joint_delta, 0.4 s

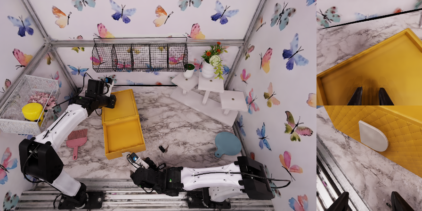R joints 87 74 45 -16 29 23, 110 31 155, 53 57 -62, 75 -66 3, 57. L joints -16 94 84 -33 0 0, 448 186 237, 70 -18 -69, -26 -97 0, 21. Camera -117 -62 893, 62 0 -78, 0 -100 0

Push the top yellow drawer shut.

R581664693347766784501 L503509484470503501499
